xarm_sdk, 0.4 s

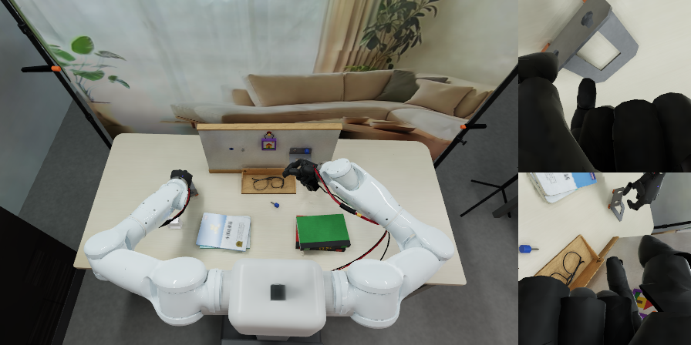R 460 -43 275, 5 100 -6, -48 8 88, 27, tips -8 -136 190, -5 -168 190, -20 -127 109, -5 -129 101, 11 -124 92. L 507 371 76, 2 -19 -98, 88 46 -7, 26, tips -24 120 189, -26 154 184, -34 122 110, -15 126 104, -3 128 97. Camera -146 24 1277, 52 2 -85, 1 -100 -2
right.set_servo_cartesian([460.1, -42.5, 274.7, 94.0, 28.6, 178.8])
right.set_gripper_position(239)
right.move_thumb(-7.8, -136.0, 190.4)
right.move_index(-4.7, -167.8, 189.5)
right.move_middle(-19.8, -127.1, 109.4)
right.move_ring(-4.9, -129.0, 100.9)
right.move_little(11.0, -124.2, 92.3)
left.set_servo_cartesian([507.3, 371.1, 75.6, -175.8, 10.1, 118.2])
left.set_gripper_position(232)
left.move_thumb(-24.1, 119.6, 189.0)
left.move_index(-25.8, 153.9, 184.1)
left.move_middle(-33.6, 122.4, 109.9)
left.move_ring(-14.8, 125.9, 104.3)
left.move_little(-2.9, 128.4, 97.2)

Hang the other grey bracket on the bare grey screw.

right.set_servo_cartesian([460.2, -42.8, 274.8, 94.1, 28.7, 178.8])
right.set_gripper_position(268)
right.move_thumb(-7.3, -136.5, 190.0)
right.move_index(-4.3, -167.1, 189.1)
left.set_servo_cartesian([505.5, 372.1, 72.7, -175.6, 9.9, 118.3])
left.set_gripper_position(267)
left.move_thumb(-24.0, 119.7, 189.0)
left.move_index(-25.7, 153.8, 184.0)
